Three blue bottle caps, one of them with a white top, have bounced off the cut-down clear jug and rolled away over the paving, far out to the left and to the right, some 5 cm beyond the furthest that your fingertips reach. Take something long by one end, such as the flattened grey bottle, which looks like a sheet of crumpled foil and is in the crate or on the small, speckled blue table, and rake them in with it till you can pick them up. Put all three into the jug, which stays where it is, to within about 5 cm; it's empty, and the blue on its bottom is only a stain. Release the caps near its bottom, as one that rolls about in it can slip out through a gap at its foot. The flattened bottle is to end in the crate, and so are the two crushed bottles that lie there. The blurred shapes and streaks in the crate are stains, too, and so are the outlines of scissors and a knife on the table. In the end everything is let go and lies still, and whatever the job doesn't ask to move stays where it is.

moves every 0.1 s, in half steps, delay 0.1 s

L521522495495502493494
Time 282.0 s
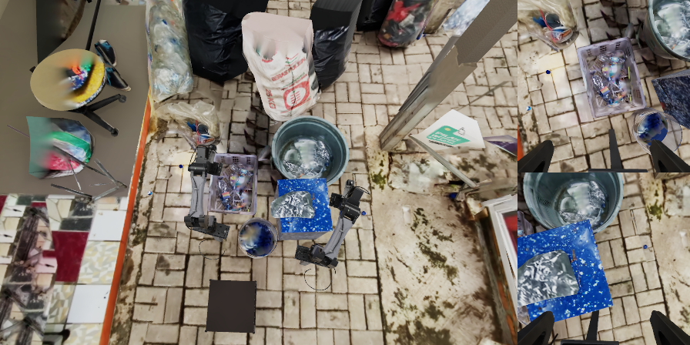C569 R613860348510589545597501476092 L445864395513590541595500470092

L541544488491502483494
L558562483488504475500
L552538484494502477500
L557524487500502474493
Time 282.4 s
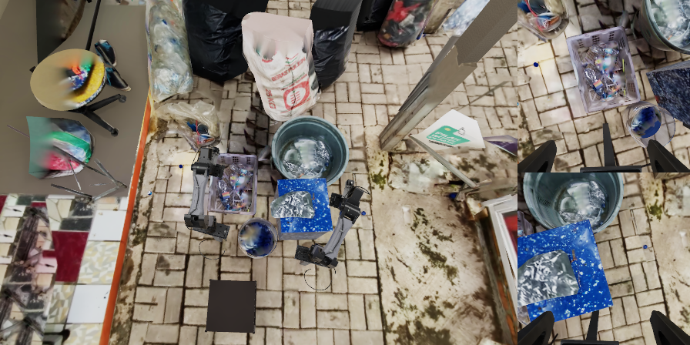C569 R613860348510589545597501476092 L448872393516593534595495470087

L561524487499502470493
L572540479495502466500
L558528485496502472500
L559528487497502470493
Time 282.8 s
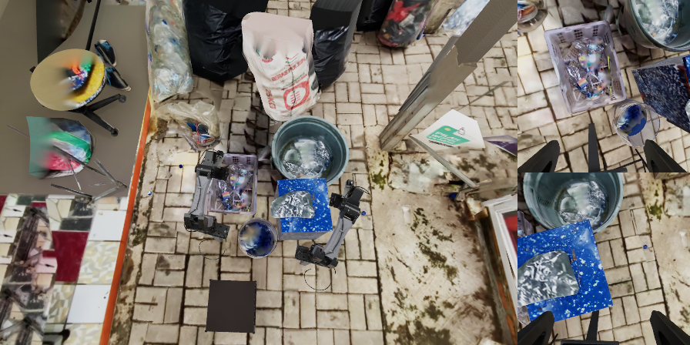C569 R613860348510589545597501476092 L457881390527592528593482469080

L563528486497502468493
L571542477493502467500
L560526483496502472500
L560524485497502470493
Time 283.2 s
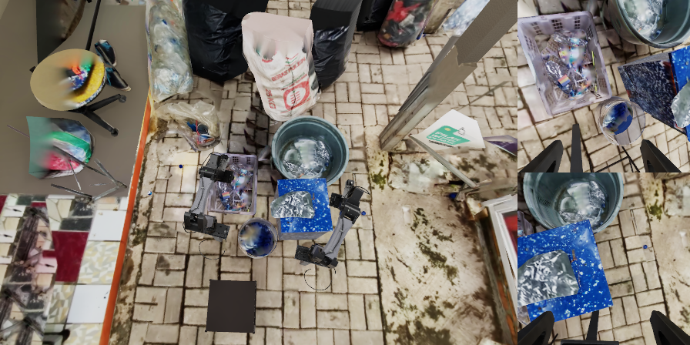C569 R613860348510589545597501476092 L463888388536591523591472469074

L562524485497500466493
L573538477493502465500
L560522483494502471500
L560520485495502468493
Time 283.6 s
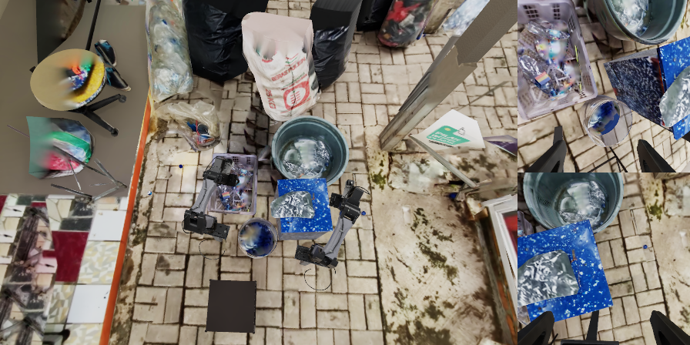C569 R613860348510589545597501476092 L472897384546587517587460471068

L564524484495502464493
L573542473488504463500
L560522481493504469500
L562518485493504467500
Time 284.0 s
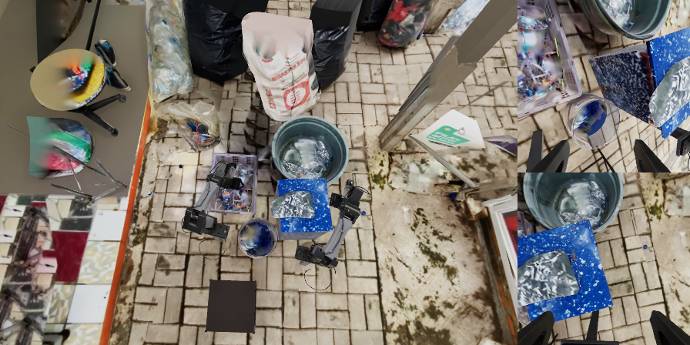C569 R613860348510589545597501476092 L479905380556582511581448473062

L566524482491504465500
L572542469484506462500
L555528477487506470500
L558524479489506467500
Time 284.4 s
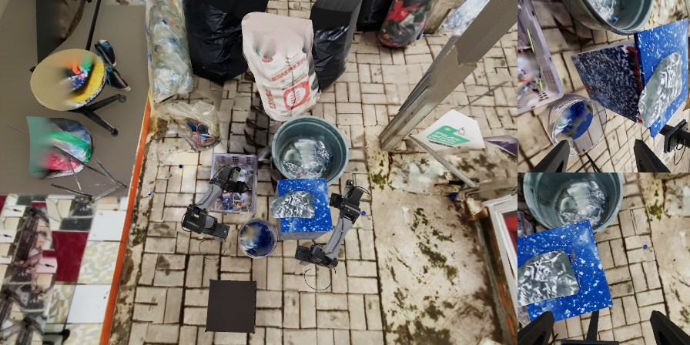C569 R613860348510589545597501476092 L487912376566575506574437475062

L563522478488506463500
L570534465484508464500
L571536459480510461500
L575528460482510458500
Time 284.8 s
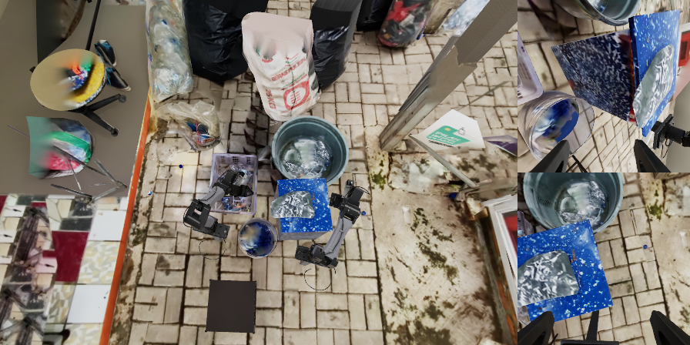C569 R613860348510589545597501476092 L494920372574567498565427479062

L570516467486510458500
L574508465485510456500
L572498467487510455500
L570494467487512457500
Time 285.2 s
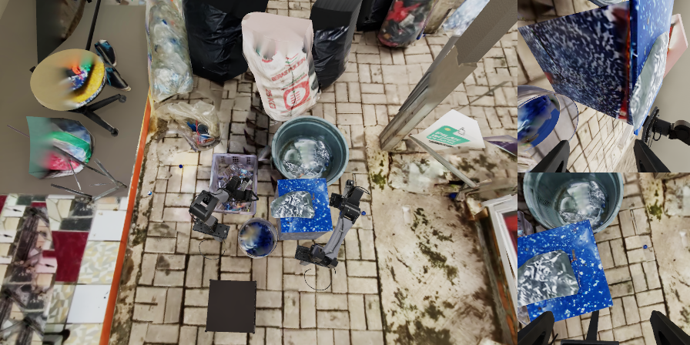C569 R613860348510589545597501476092 L502928365582556489554417486062

L552480480493510467500
L547472487495508468500
L542472484496508470500
L537486474492510475500
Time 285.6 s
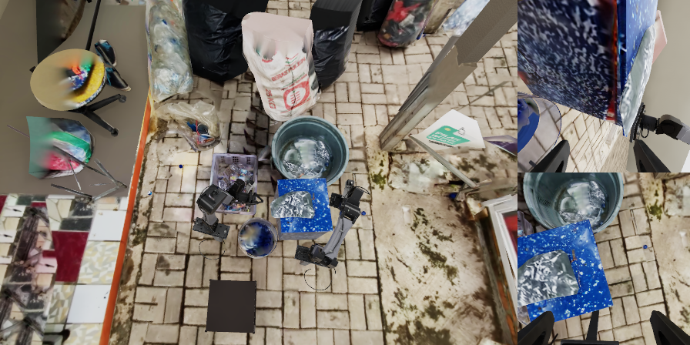C569 R613860348510589545597501476092 L509929363589544485543410489062

L530490473491510479500
L525482480495510481500
L523482480497508482500
L519484481496508484500
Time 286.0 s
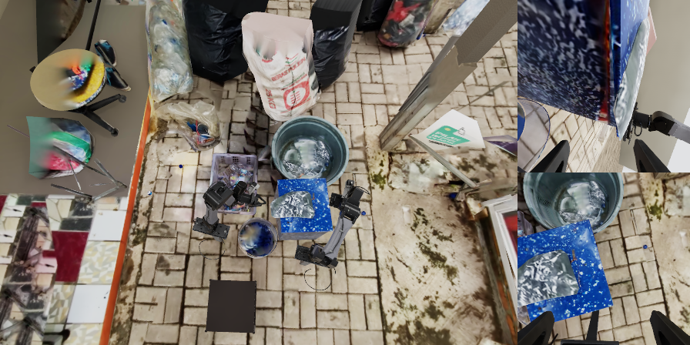C569 R613860348510589545597501476092 L513930360591537481536407491062

L519490477494508487500
L515492478494508487500
L511492482496508488500
L506490485497508490500
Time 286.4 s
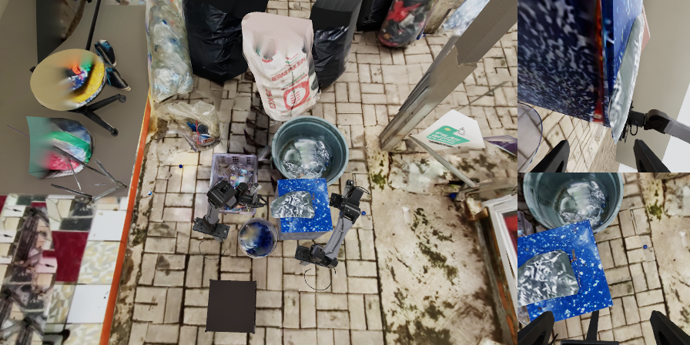C569 R613860348510589545597501476092 L516930359592533479532406493062

L502488488499506492500
L502490488499506494500
L500494486497506496500
L500496486497506496500
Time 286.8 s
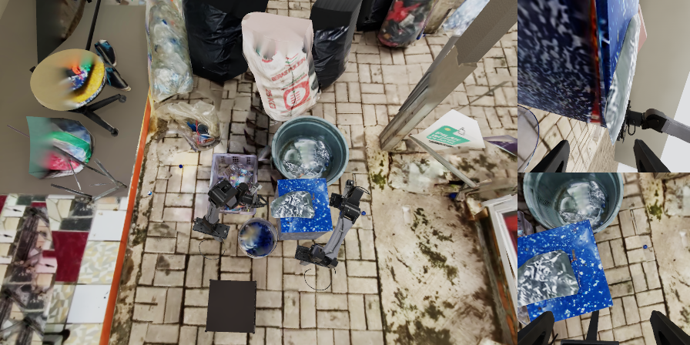C569 R613860348510589545597501476092 L516930359593531479530405493062

L500496486497506496500
L500496486497506496500
L500496486497508496500
L500496486497508496500
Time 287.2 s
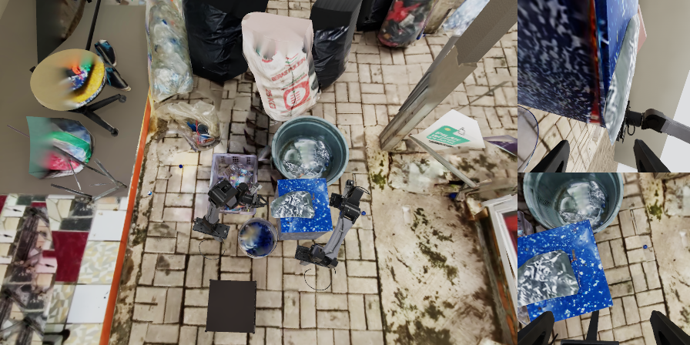C569 R613860348510589545597501476092 L516929359593531479530405493062

L500496486497508496500
L500498486497506496500
L500498486500506498500
L498498488500506498500
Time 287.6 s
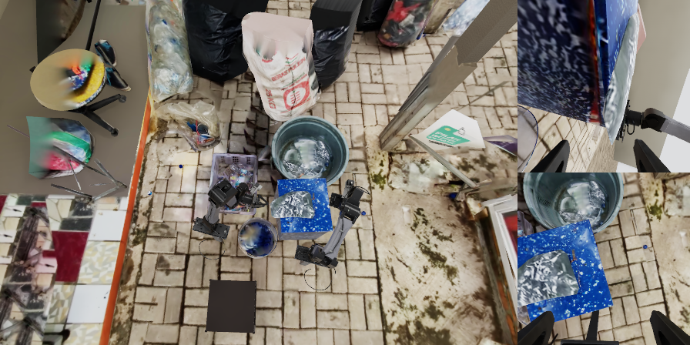C569 R613860348510589545597501476092 L516929359593530479530405493062

L498498488498506498500
L498498488500506498500
L498498488500506498500
L498498488498506498500
L498498488498506498500
L498498488498506498500
L498498488500506498500
L498498488500506498500
L498498488
L498498488
L499498490
L517498477500506498495
L535498466500508498495
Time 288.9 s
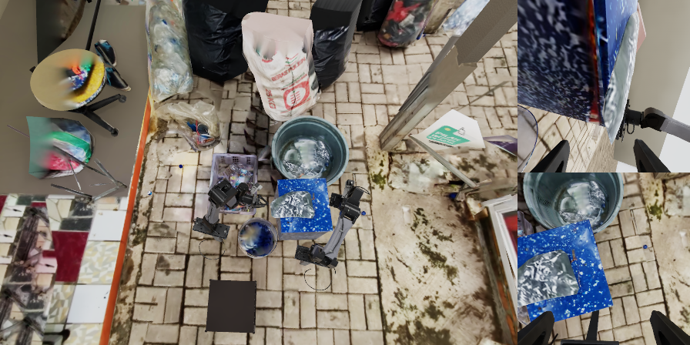C569 R613860348510589545597501476092 L517929358593530478529405493061

L548500467500506498500
L550504484
L551502502503494495500
L552502508505492495500
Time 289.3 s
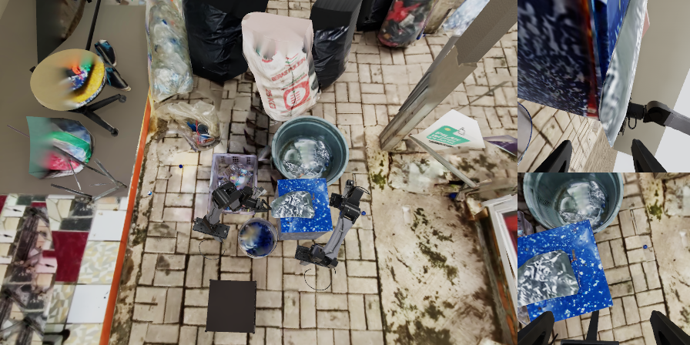C569 R613860348510589545597501476092 L522931351591531472530405493057

L552502506505494495500
L554502506505494493500
L540498510503494493500
L526496512503494495500
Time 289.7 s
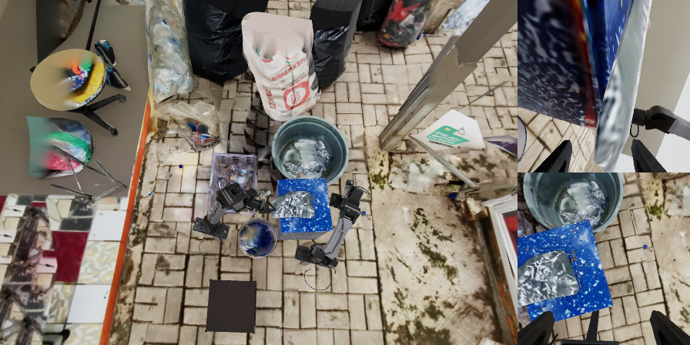C569 R613860348510589545597501476092 L528933350591531472530405492057

L514490514503494495460
L514488512505496495460
L514490512503496495461
L512494510502496498478
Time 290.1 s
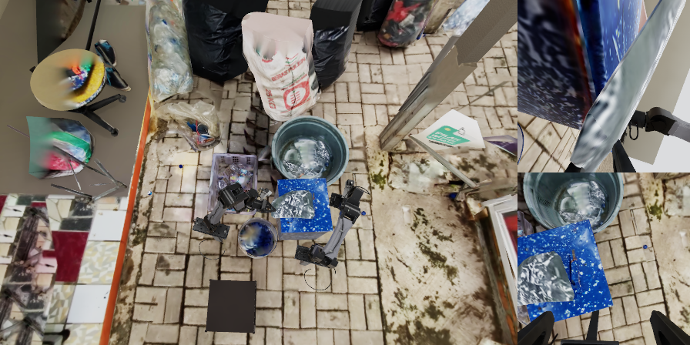C569 R613860348510589545597501476092 L530932350592530473529404492020

L509500509500496500482
L503510506499494504485
L503510506499496504485
L503512506499494506485
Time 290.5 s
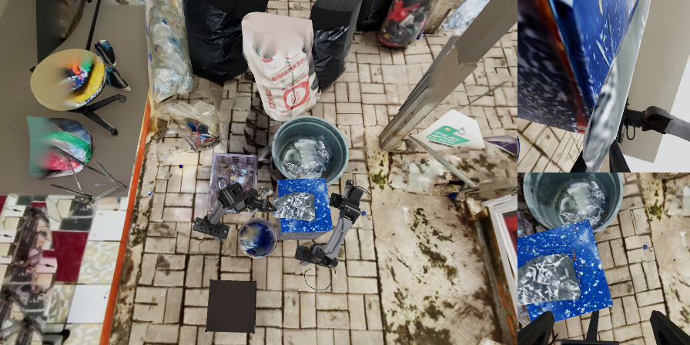C569 R613860348510589545597501476092 L530931351592527473526404490015

L501478506499494506490
L501442506499494506490
L501410506499496506490
L501394504499496504490
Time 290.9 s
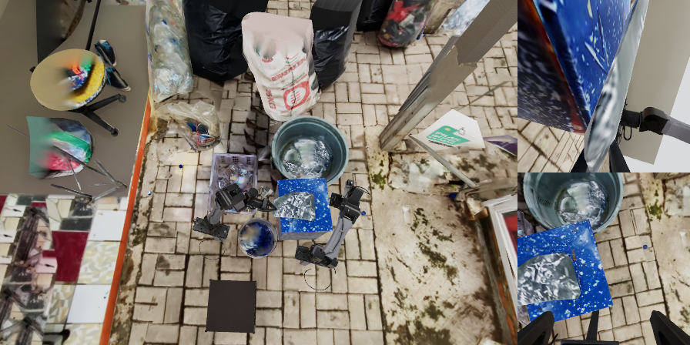C569 R613860348510589545597501476092 L531928351592528474527404491015

L498434502497498507490
L500474502495498509490
L503502504495498509490
L503500504
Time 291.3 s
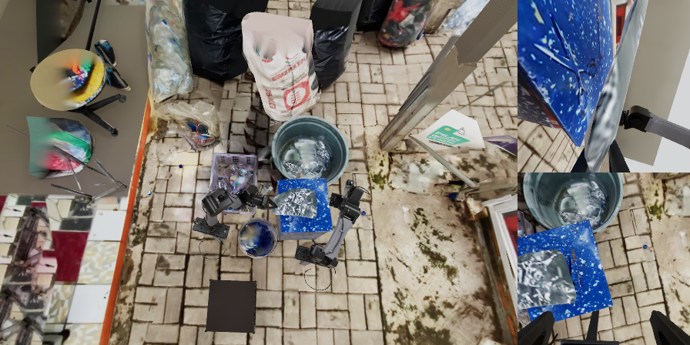C569 R613860348510589545597501476092 L530915351592529475528404491015

L507490505
L509486507
L509484507
L509484507
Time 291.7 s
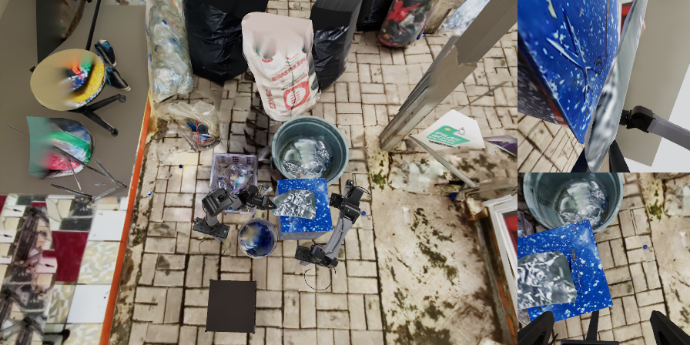C569 R613860348510589545597501476092 L530917351592531474530405493015

L509484507
L509484507
L509484507
L509484507
L509484507
L507486503
L502490502
L500492500
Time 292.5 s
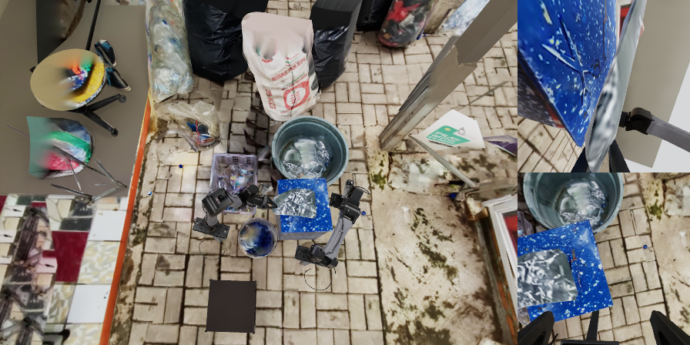C569 R613860348510589545597501476092 L531916352592530475529405492015

L502492500
L500492500
L500492500
L500492500
L500492500
L500492500
L500492500
L500494500
L500496500
hold
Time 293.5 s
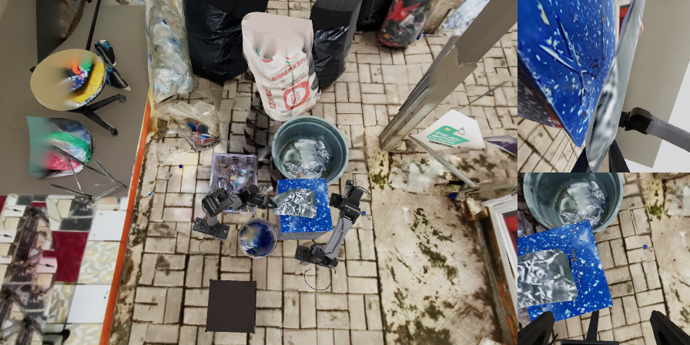C569 R613860348510589545597501476092 L531915352592530475529405492014

hold
L487484524506496499490
L473470547512490500490
L463458566518488501490
L467468562516490502490
L464478558515492506490
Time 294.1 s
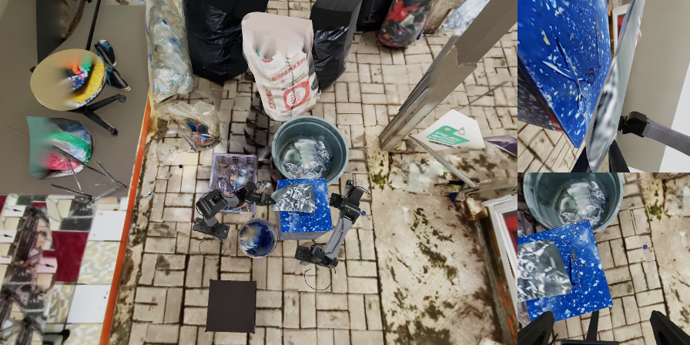C569 R613860348510589545597501476092 L528911356593530480529405489014

L457488553513492508490
L449482562515490508490
L459480549513494506490
L460478546515496506490
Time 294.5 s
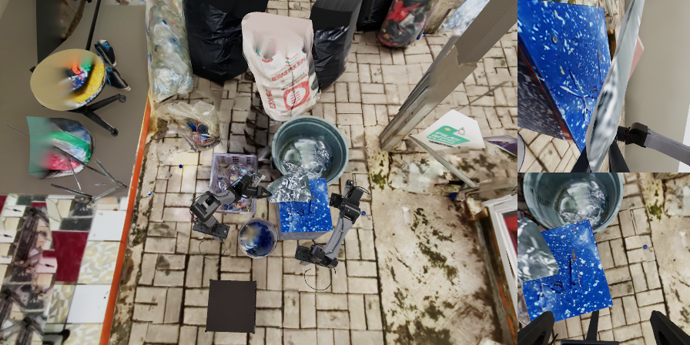C569 R613860348510589545597501476092 L522905368594534492532407483014

L455482547513498508490
L444478559516494510490
L454482545513496508490
L453484539513498508490
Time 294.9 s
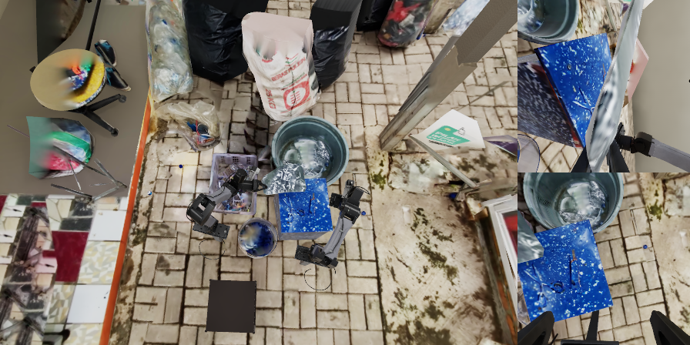C569 R613860348510589545597501476092 L516901378593537502536410478014

L449488540514498510490
L439484554516494512490
L452484542514496510490
L449486538514498512490
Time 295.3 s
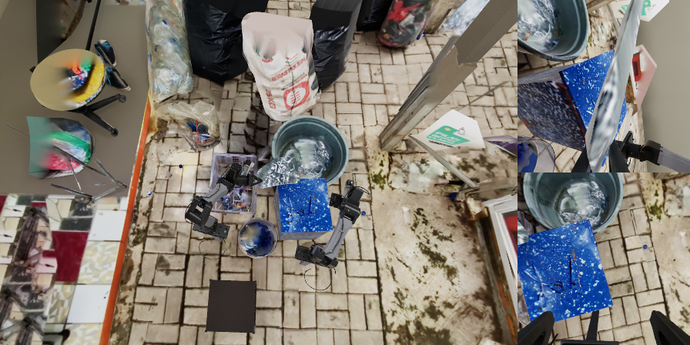C569 R613860348510589545597501476092 L508898386591541510542414473014

L443494539514498514490
L431492551517494516490
L443494539512496512490
L443500535513498516490
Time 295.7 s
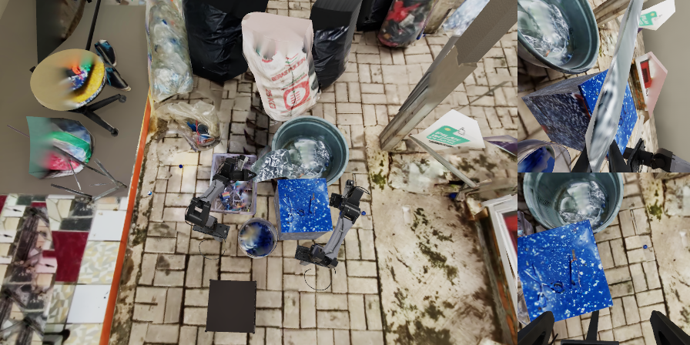C569 R613860348510589545597501476092 L500895394587546518549419469014

L437506536513498520490
L422508546514496524490
L437512536511496519490
L436526532508498523490
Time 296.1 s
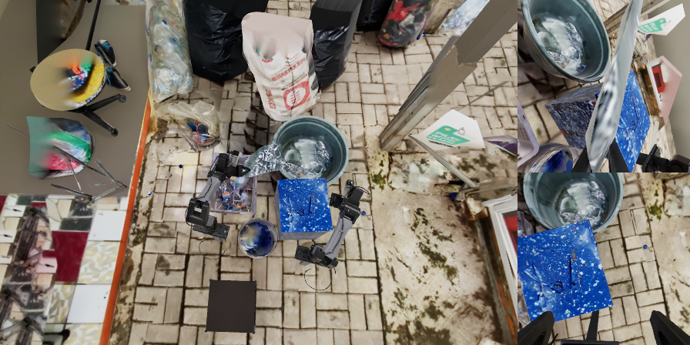C569 R613860348510589545597501476092 L491893401583550526556426463014

L430540529504500526490
L417540539504498530490
L432538531502498524490
L433546522500500526490
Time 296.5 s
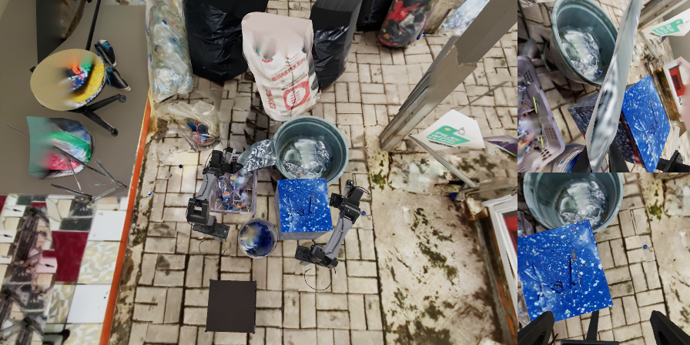C569 R613860348510589545597501476092 L480894407576557532565435460014

L428552519500502528490
L413554527501502532490
L430548521498502527490
L429550515498504527490
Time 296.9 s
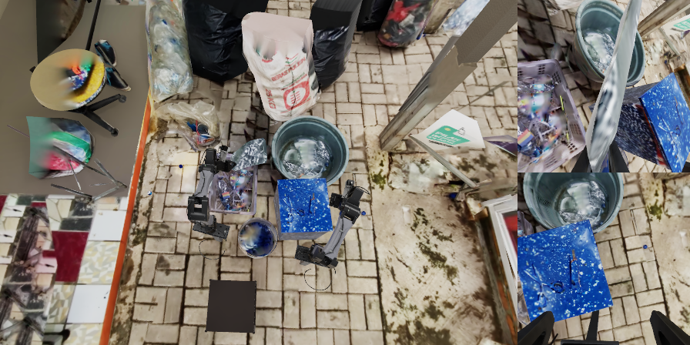C569 R613860348510589545597501476092 L470897411567565536574446459014

L427554511496506529490
L411558515497504531490
L427552513494504525490
L429552509494504525490
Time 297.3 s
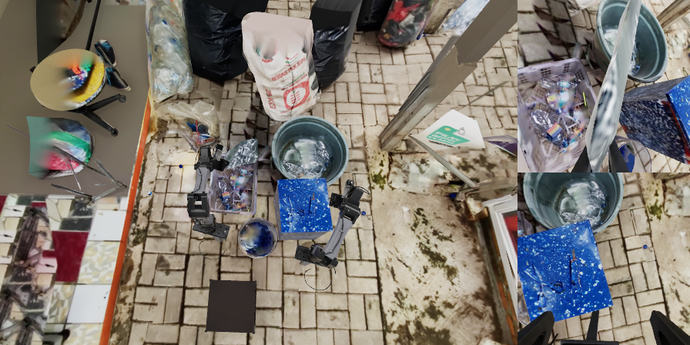C569 R613860348510589545597501476092 L460901414559572537580457457014

L426554507494506527490
L412558509493506531490
L426554505492504526490
L426554505492506526490
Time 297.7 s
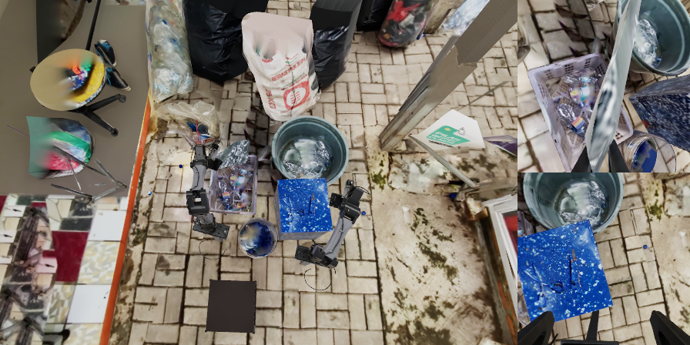C569 R613860348510589545597501476092 L448906418547579539585471456014

L424556503492508526490
L410560508490506528490
L425554501489506524490
L427556499489506524490
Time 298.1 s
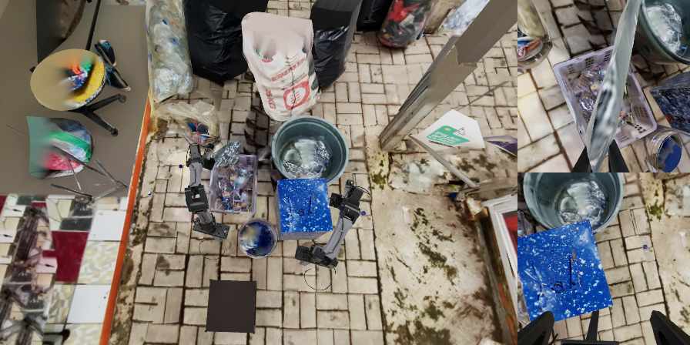C569 R613860348510589545597501476092 L437911420536585539587483454014

L425556499489508524490
L411560503488508528490
L425556501487506522490
L425556501487506524490
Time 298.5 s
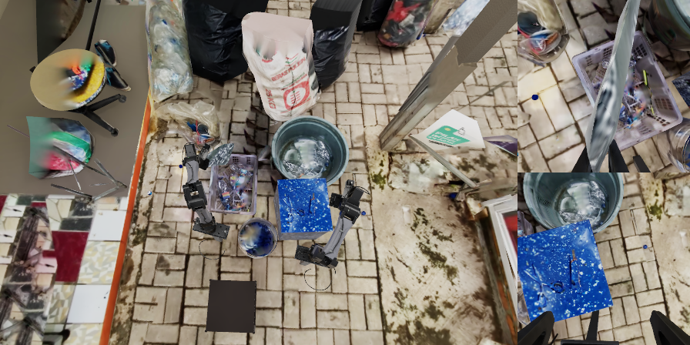C569 R613860348510589545597501476092 L426916422525589538588495452014

L423558501489508524490
L410562506490508528490
L424558503491506522490
L423558510491506524490
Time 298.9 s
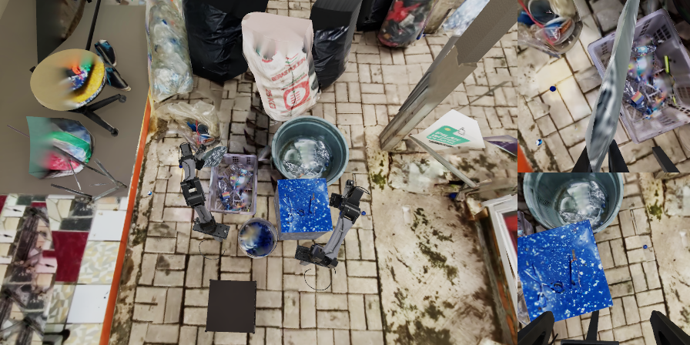C569 R613860348510589545597501476092 L415921423515593535586505450014

L421558514492508526490
L410564518492508527490
L423558510491506522490
L422562508491506524490
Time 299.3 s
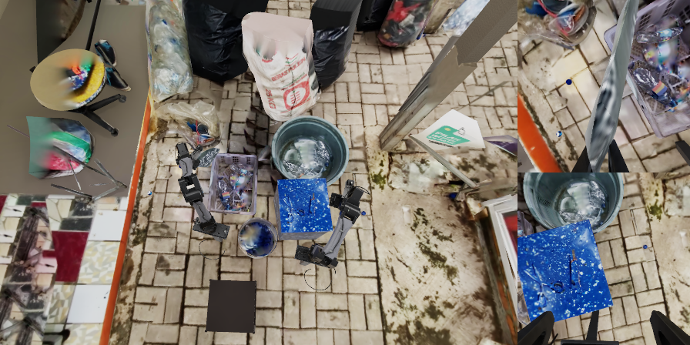C569 R613860348510589545597501476092 L404926426504594533583515447014

L421564512492508526490
L414572517490508528490
L427566509491506522490
L427568509491506522490
